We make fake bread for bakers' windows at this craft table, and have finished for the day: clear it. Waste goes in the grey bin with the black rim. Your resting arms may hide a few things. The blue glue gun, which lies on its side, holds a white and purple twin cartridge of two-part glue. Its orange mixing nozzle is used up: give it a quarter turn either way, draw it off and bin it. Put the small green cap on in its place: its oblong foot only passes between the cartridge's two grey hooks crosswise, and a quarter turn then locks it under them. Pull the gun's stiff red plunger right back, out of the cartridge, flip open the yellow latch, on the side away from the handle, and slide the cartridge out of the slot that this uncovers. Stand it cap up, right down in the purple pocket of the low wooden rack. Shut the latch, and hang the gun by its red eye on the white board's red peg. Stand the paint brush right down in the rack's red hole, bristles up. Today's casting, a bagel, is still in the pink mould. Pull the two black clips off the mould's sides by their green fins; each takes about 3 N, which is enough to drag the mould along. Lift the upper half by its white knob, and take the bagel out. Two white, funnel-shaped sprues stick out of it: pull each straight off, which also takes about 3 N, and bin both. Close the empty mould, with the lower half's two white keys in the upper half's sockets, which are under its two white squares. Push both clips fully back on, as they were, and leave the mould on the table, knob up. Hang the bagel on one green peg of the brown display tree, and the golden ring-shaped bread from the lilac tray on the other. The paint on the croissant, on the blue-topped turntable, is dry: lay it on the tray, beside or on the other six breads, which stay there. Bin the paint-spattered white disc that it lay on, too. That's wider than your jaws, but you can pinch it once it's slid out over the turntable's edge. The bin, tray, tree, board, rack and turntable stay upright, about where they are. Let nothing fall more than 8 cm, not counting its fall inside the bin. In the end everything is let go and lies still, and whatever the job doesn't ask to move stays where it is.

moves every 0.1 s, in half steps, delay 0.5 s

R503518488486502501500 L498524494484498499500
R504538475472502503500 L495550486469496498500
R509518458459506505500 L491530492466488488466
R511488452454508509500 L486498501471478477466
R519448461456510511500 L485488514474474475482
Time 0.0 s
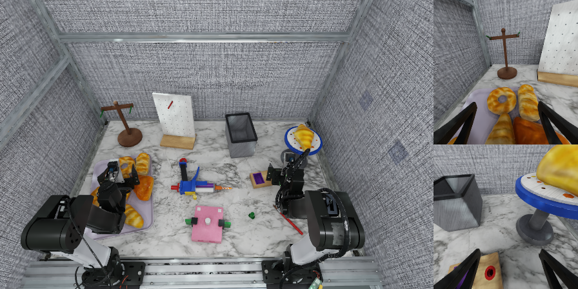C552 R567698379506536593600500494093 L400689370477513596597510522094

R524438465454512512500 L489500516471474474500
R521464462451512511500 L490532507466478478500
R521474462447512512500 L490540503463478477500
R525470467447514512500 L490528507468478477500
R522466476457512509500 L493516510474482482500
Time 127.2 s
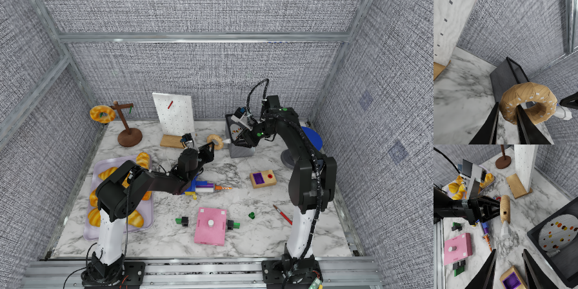C552 R517671389430570518542520589041 L491687398543515589569430479025

R497464492507502500500
R497464492507502500500
R497468492507502500500
R496478495
R499492498
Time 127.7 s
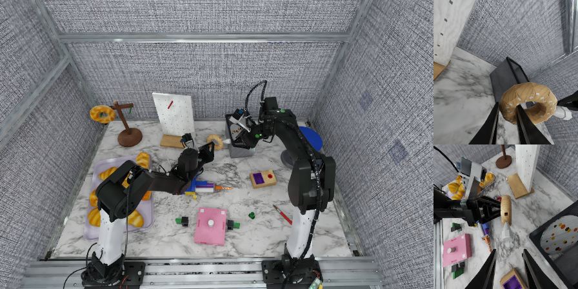C552 R516673389430569517542520589041 L491687398543515589569431479025

R502504503
R504508505
R502508503
R502508503
R501506502
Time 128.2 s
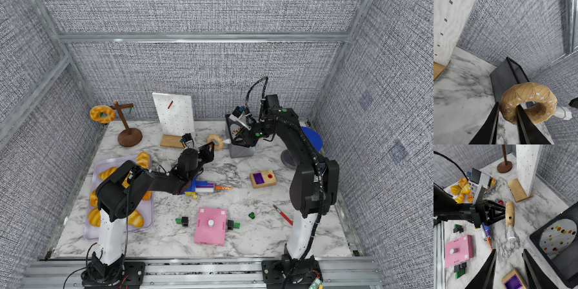C552 R515667387429568520542517589041 L491687398543515589569431479025

R501506502
R501506502
R501506502
R501506502
R500506500
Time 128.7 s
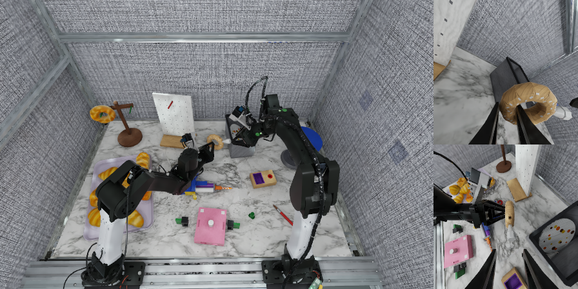C552 R515667388430569521543516589041 L491687398543515589569431479025

R500506500
R500506500
R500506500
R500506500
R500504500
R500504500
R490514507
R480524513
R469534515
R464538515
R468530514
R475520516503500500500
R486508515
R493504510
R496500505
R495500504
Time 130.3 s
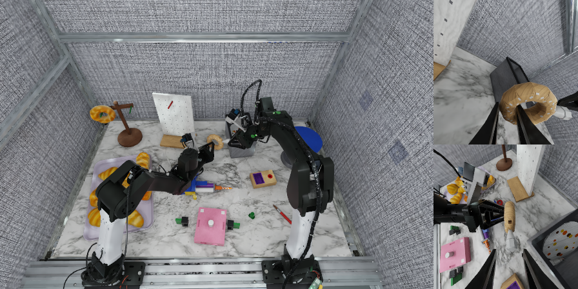C552 R510673389430569519541518589041 L491687398543515589569431479025

R497500502
hold
hold
hold
R498500501500500500460
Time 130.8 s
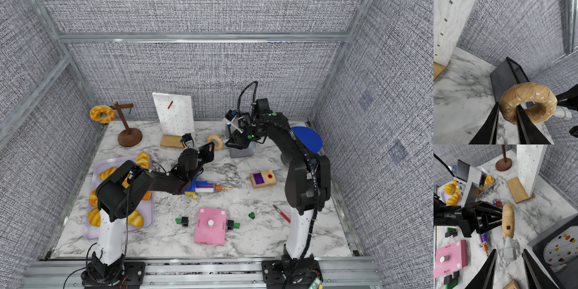C552 R509674391430569520541516590041 L491687398543515589569431479025

R498500501500500500460
R500500500500500500481
R501500502500500500484
R500500500500500500484
R500500500500500500484
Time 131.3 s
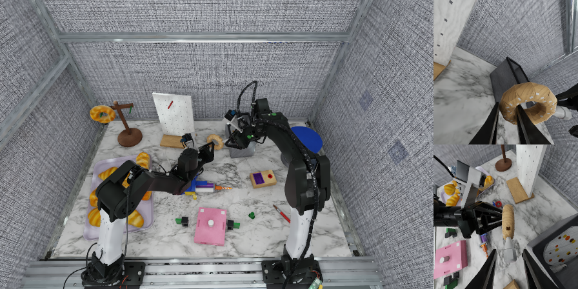C552 R509674391430569520542516589020 L491687398543515589569431479025

R501498502 L496502501500498500490
R503498500 L494504502
R504498502 L492506503498496501490
R504498502 L492508503
R507498502 L491510502
R507496502 L490510503498496501490
R507494502502502499490 L488512504497494502490
R507494502 L486514505497494502490
R508494501 L484514505497492502490
R510494503 L482516506495492504490
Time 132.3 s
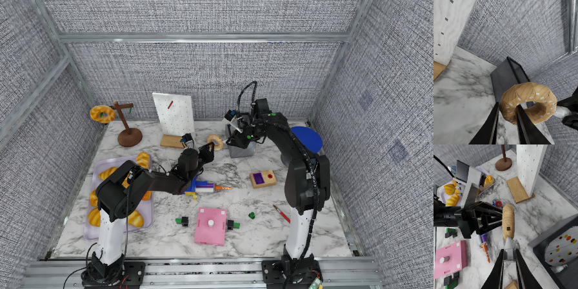C552 R509675391430569520542517589018 L491687398543516589569431479025

R510492503 L480518507495492504490
R508494501 L479520505495492504490
R512490499 L479520505495492504490
R518486497 L479520505495492504490
R518488497 L480520507495492504490
R521484495 L480520507495492504490
R527482493 L480520507495492504490
R527482493 L480518507495492504490
R530478490 L482518506495492504490
R534474489 L482514506497492502490
R526472488 L496504501
R512470489 L513502490
R504468489507498502490 L520502487500508500490
R501466492507498502490 L516502488500508500490
R501466492507498502490 L516500491502508499490
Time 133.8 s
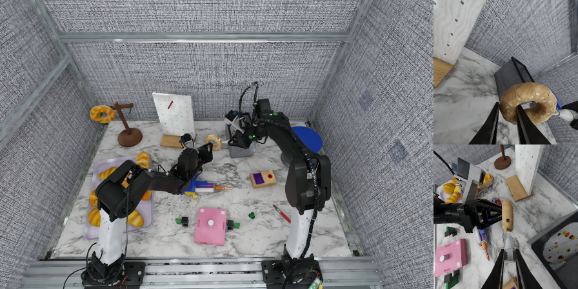C552 R512676391431570520543518588017 L487689400537519591571431485025

R501466492507498502490 L516498491502508499490
R501468492507498502490 L511496494
R501472494507498502490 L506494498
R500482497 L503492500
R500494500 L501494502
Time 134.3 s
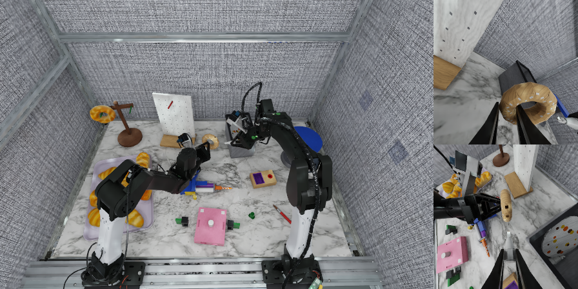C552 R513676390432571519544519588017 L486690400536520591572431486025

L500496500
hold
hold
hold
hold
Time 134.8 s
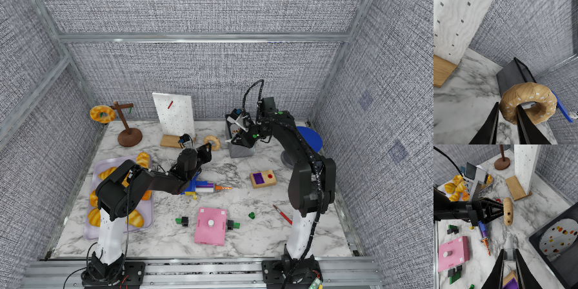C552 R514672389431570521543516589017 L488690399539519590571431484025

hold
hold
R500504503
R500504503
R501504502
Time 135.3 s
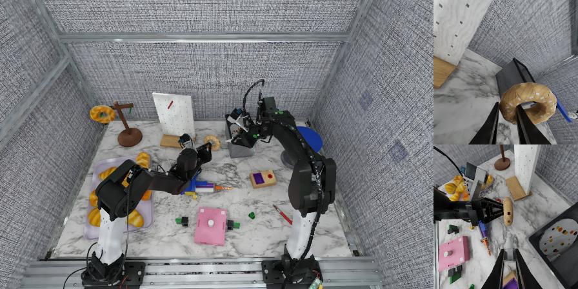C552 R514671389431569521543516589017 L488690399539519590570431483025

R500506500
R500506500
R500506500
R500506500
R500506500
R500506500
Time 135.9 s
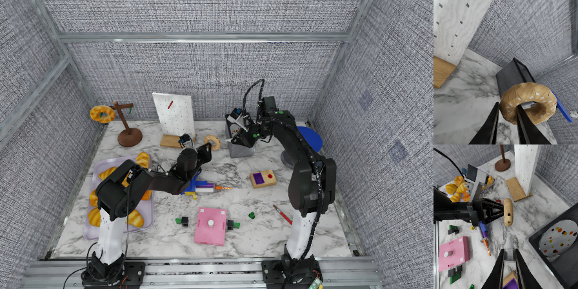C552 R514671389431569521543516589017 L488690399539519590571431483025

R506508515 L475494503501494502490
R511510532500502500490 L452488509502492503490
R521512552 L425480513505488504490
R524512559501502502490 L410460520510484503490
R525510561504502502490 L402436523514484499490
R524506567507502502490 L407422522518486497490
R521500572512502503490 L410422520518486497490
R521496582515502504490 L411430518516488498490
R513498555510502503490 L440444512513492498490
R510518537507500502490 L441446511514492499490
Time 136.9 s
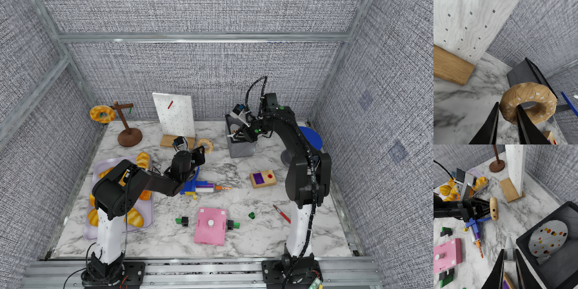C552 R518673400431568524545515588017 L475694400532524592575435491025

R507538522 L434446512514492499490
R506552528504500502490 L418442514516490501490
R504562519500500500490 L405434516516488501490
R504566505494500499490 L406432517516488501490
R502558496494500499490 L412434513516490501490
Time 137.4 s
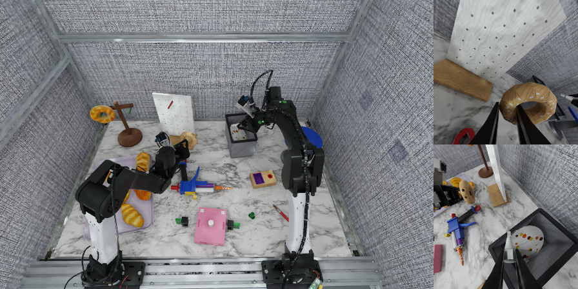C552 R522674413431565530547510588017 L460688403522519596577436495025

R500540497 L415438513516490501490
R500524500 L414444512514490502490
R501508504 L414444512514490502490
R501504504 L442448506514494502490
R500506503 L442446506514494502490
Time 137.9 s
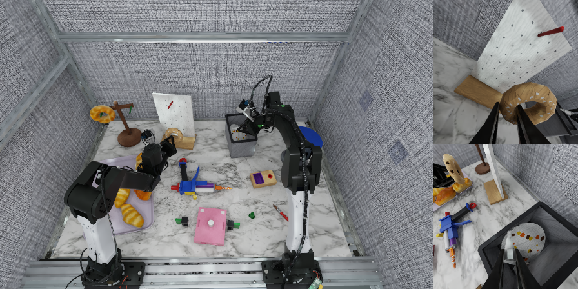C552 R523683414430566528547512588017 L442684406512516598579438500025

R500506500 L438444506514494502490
R500506500 L422440508515492504490
L436444508514492502490
R500496500502500499520 L436440508516492501490
R500496500500500500520 L436436510517494502490
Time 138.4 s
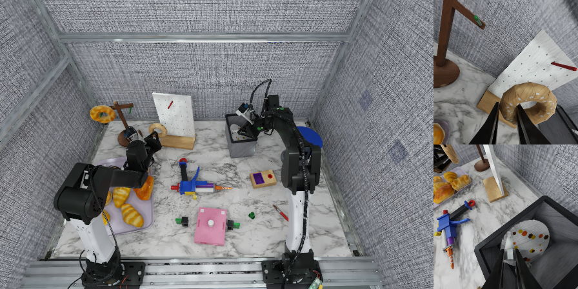C552 R523685414430566528547512588017 L426681409503513599580440505025

R500498500500500500517 L424430514518492504490
L438430514518492504490
L438426524520492503490
L438428531520494503490
L450434530517496502490
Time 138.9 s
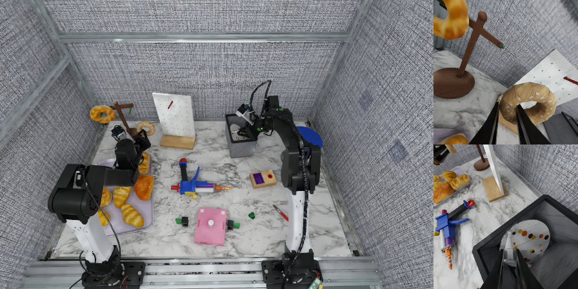C552 R523686414430566528547512588035 L414680410497512599580441509025

R501482484492500499500 L459456538514498502490
R503466470485500496500 L476482548508500501490
R499438466497494492500 L489490543
R497420465513490488500 L495486526
R496440468513492488500 L494474512506502501490
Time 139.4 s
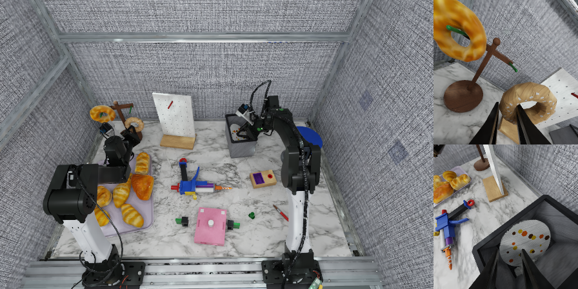C552 R523686414430566528547512588036 L400673413489506599581442512025

R498456447510492487500 L494470509506502501490
R500480426505492484500 L494472509506502501490
R498504407499490481500 L494470509506502501490
R494502435502492483500 L493476508
R495502439505492484500 L495486504
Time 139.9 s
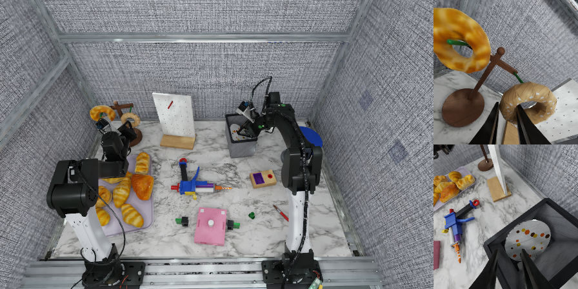C552 R523679411431567526544511589036 L398674417488505599581442513025

R496506434507490482500 L498494501
R498514417504490482500
R496502441506492485500 L502496499
R497500442508492484500 L500494500
R499506438508490484500 L500494500
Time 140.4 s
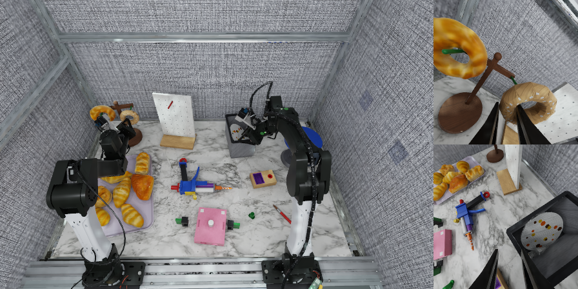C552 R523679397434572521540510591036 L397671419489503599581442510025

R499520418503490480500 L500492500
R499510441504492485500 L500494500
R500510443505492484500 L500494500
R501516437505492484500 L502494499
R502526416503490480500 L502494499
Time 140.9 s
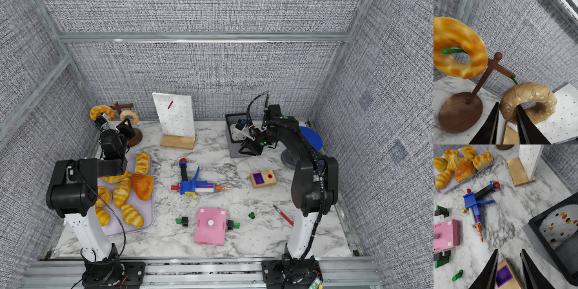C552 R523682383438576517535508593036 L397672419489504599581442511025

R499526411503488480500 L502494499
R500524416505488479500 L499494498
R502528419505488479500 L499494498
R504532418503490478500 L502494499
R505536416502490479500 L502496499
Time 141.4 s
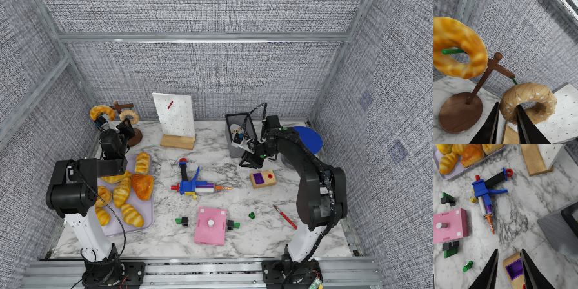C552 R522687368442581512530507595036 L397672419489504599581442511025

R506536418502492479500
R508536420502492479500
R508538420502492479500
R506538421502494479500
R506540421500494480500
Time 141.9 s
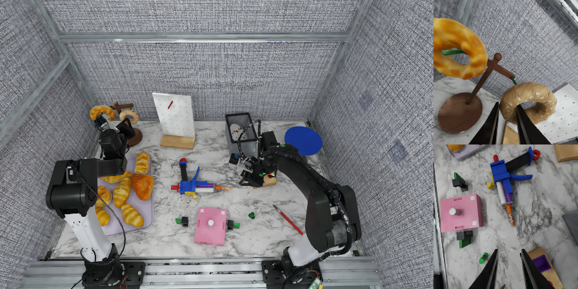C552 R521692351449586507522505597036 L397671419489503599581442511025

R506536428500494483500
R508532440499496486500
R507528452499498486500
R508524464500500487500
R509522471500502487500
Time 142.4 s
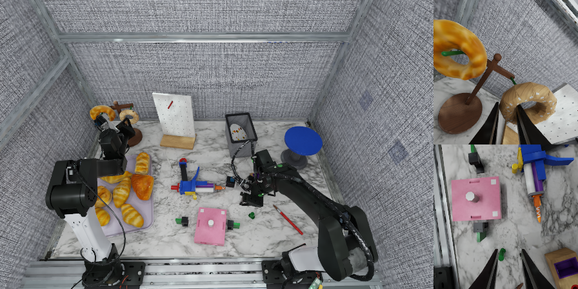C552 R520699333456590503513503599036 L397671419489503599581442510025

R509520476502502489500
R509518478500504490500
R511516482500504490500
R510516483500504490500
R510516483500502490500
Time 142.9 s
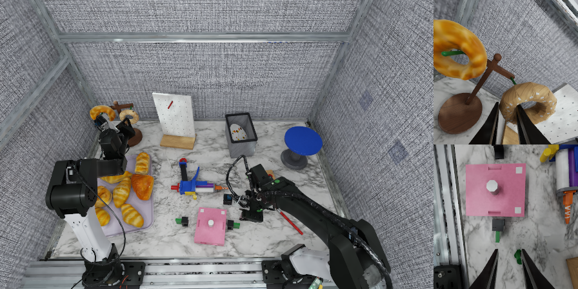C552 R520703323460592500507503600036 L397671419489503599581442510025

R509516481500502490500
R510514487501504492500
R511510492501504492500
R510508497501504492500
R510508497501504492500
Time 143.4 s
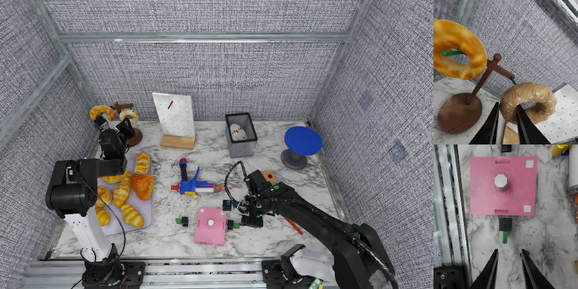C552 R520705319462593499506503600036 L397671419489503599581442510025

R509508498500504493500
R509508498500504493500
R508506497501504494500
R506506495
R505504496
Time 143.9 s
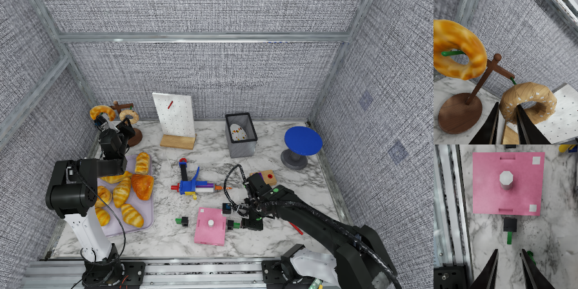C552 R520706318463593500505503600036 L397671419489503599581442510025

hold
hold
hold
hold
L498504507
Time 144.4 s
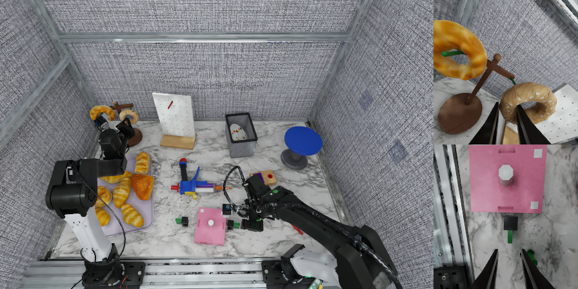C552 R521707317466594501507502600036 L397671419489503599581442510025

L498508514500504500490
L498506514
L500508513
L497508512
L496512511
L493514518
L491514524
L491518529
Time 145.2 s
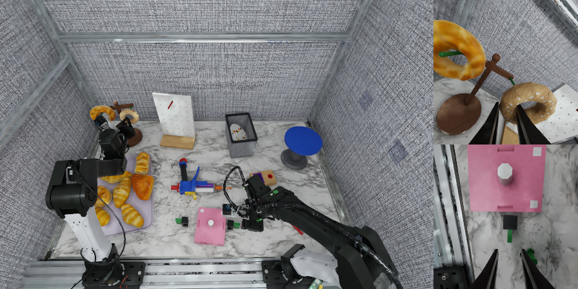C552 R521707317466594501508502600036 L397670419491502600581442509025

L493522528
L493526528
L493528528
L493528528
L493530528494500499490
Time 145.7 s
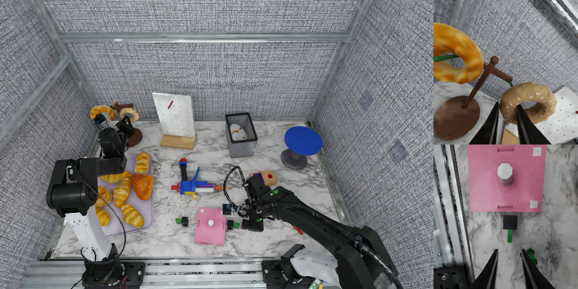C552 R521707317466594501508502600036 L397669421491501600581442508025

L493532528492500499490
L493532528492500499490
L494532522492500499490
L493536520492500499490
L494538522490500500490
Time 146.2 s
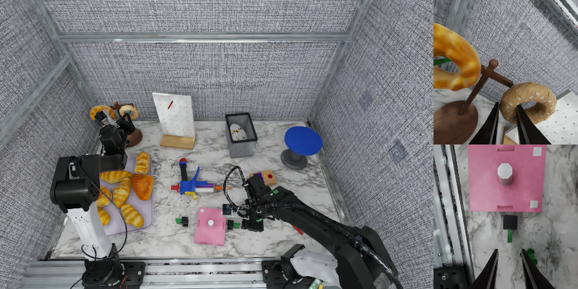C552 R521707317466594501508502600036 L396669425491499600581442507025

L495538521490500500490
L495534516490500500490
L496534511489500498490
L497534510489500498490
L496534508492500499490
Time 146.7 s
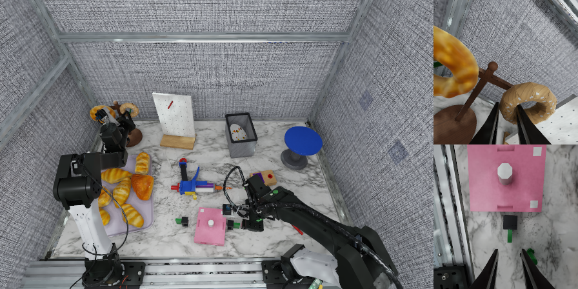C552 R521707317466594501508502600036 L395670428491498600581442507025

L496534508492500499490
L498530507492500499490
L498520504494500499490
L500508503
hold
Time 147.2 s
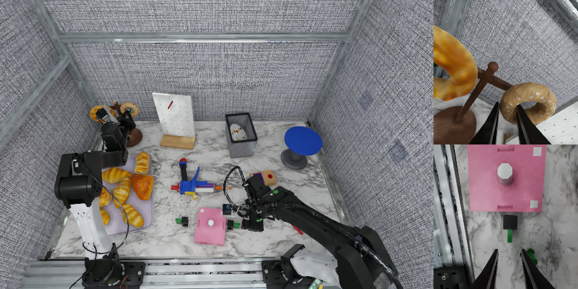C552 R521707317466594501508502600036 L395670430491499600581442507025

hold
hold
hold
L499502506
L498504511
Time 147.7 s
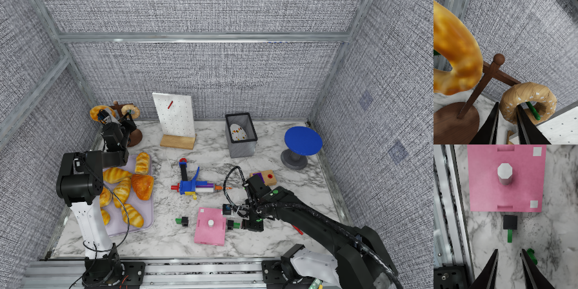C552 R521707317466594501508502600036 L395674430491503600581442509025

L496508515
L496508518
L496508518
L496508518
L498504511
L501502504
hold
